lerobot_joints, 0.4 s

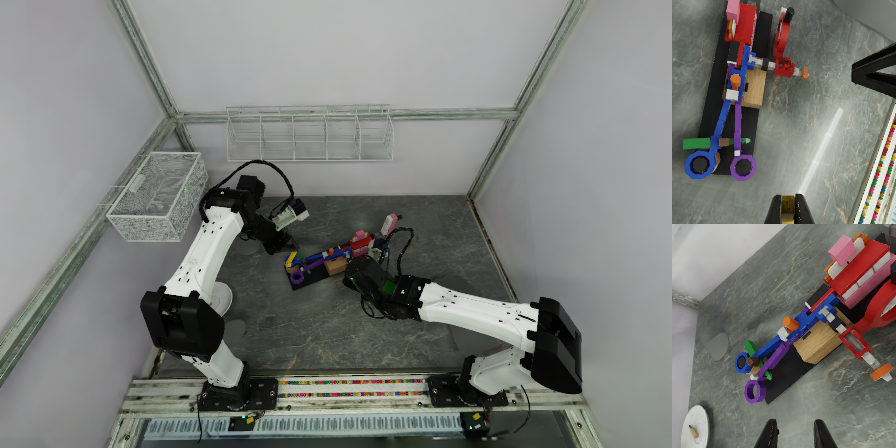R joints 60 84 60 -20 29 70, 275 -2 193, 73 30 -61, -14 -81 -56, 22. L joints -9 94 97 -79 34 44, 313 160 257, 11 -59 -80, -85 -48 24, 8. Camera -114 58 871, 64 -2 -77, -2 -100 1
{"right_j1.pos": 59.9, "right_j2.pos": 83.9, "right_j3.pos": 60.5, "right_j4.pos": -20.0, "right_j5.pos": 28.7, "right_j6.pos": 69.9, "right_grip.pos": 23, "left_j1.pos": -8.7, "left_j2.pos": 94.1, "left_j3.pos": 97.4, "left_j4.pos": -78.8, "left_j5.pos": 34.4, "left_j6.pos": 43.5, "left_grip.pos": 9}

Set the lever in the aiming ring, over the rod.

{"right_j1.pos": 66.5, "right_j2.pos": 84.2, "right_j3.pos": 55.6, "right_j4.pos": -5.9, "right_j5.pos": 37.6, "right_j6.pos": 63.0, "right_grip.pos": 23, "left_j1.pos": -16.2, "left_j2.pos": 87.3, "left_j3.pos": 80.4, "left_j4.pos": -56.0, "left_j5.pos": 39.3, "left_j6.pos": 30.1, "left_grip.pos": 0}
